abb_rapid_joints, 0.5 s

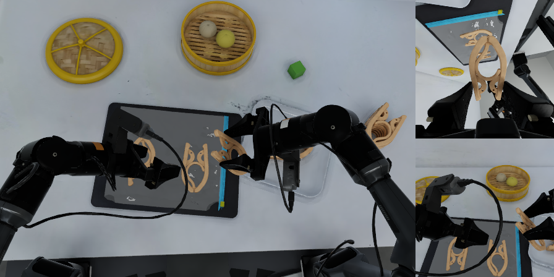R joints 21 76 -66 44 65 113, 229 -59 224, 5 76 -65, -98 17 12, 63. L joints -20 66 -53 -44 60 27, 211 84 214, 17 -71 -69, 54 65 -54, 99. Camera 3 26 901, 34 -6 -94, -3 -100 5
T_ROB_R: MoveAbsJ [21.2,75.9,-65.6,43.7,65.2,113.3], vmax, fine, tool0;
T_ROB_R: g_MoveTo 63.0;
T_ROB_L: MoveAbsJ [-20.4,65.9,-53.3,-44.5,59.5,26.9], vmax, fine, tool0;
T_ROB_L: g_MoveTo 98.9;

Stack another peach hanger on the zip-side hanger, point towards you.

T_ROB_R: MoveAbsJ [21.8,73.4,-63.6,61.9,61.9,114.2], vmax, fine, tool0;
T_ROB_R: g_MoveTo 56.8;
T_ROB_L: MoveAbsJ [-18.9,59.1,-44.1,-65.2,60.0,48.5], vmax, fine, tool0;
T_ROB_L: g_MoveTo 99.8;
